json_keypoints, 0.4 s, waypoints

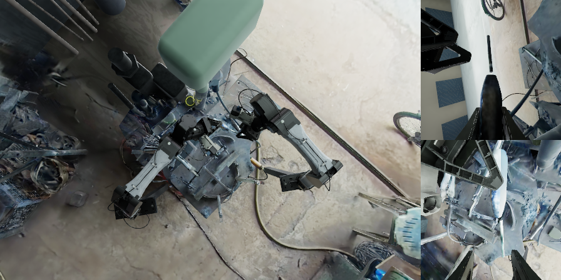R 280 -130 1055, -11 61 -78, 74 -47 -47, 46. L 323 -46 1037, 14 -87 -48, -19 45 -87, 25. Camera 212 0 2073, 5 0 -100, -16 -99 -1
{"right": {"points": [292.3, -203.9, 1149.1, 255.1, -114.9, 1070.4, 303.9, -146.0, 1039.6]}, "left": {"points": [306.4, 57.7, 1094.3, 318.9, -36.1, 1017.2, 327.3, -56.4, 1056.3]}}

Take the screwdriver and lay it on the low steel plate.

{"right": {"points": [292.1, -203.7, 1149.2, 254.5, -114.5, 1070.8, 304.1, -146.0, 1039.5]}, "left": {"points": [294.7, 42.1, 1079.7, 292.2, -59.9, 1015.7, 296.9, -68.9, 1033.0]}}
